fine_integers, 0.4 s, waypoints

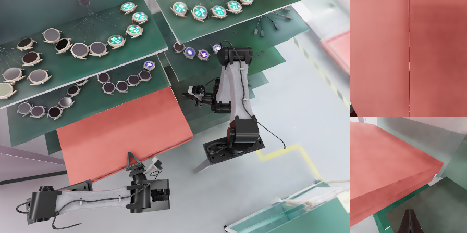R 328 -242 61, 55 80 -24, 84 -51 19, 0. L 112 83 35, 100 8 0, 0 1 -100, 91. Camera -64 -68 950, 31 -10 -94, -30 -95 0
32755,-24231,6061,-17992,-11936,-15739,0,11226,8259,3525,-12375,11585,-11383,9091

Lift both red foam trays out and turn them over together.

32426,-24160,6712,-17675,-11956,-15901,0,11246,7695,3440,-12239,11876,-11772,9195
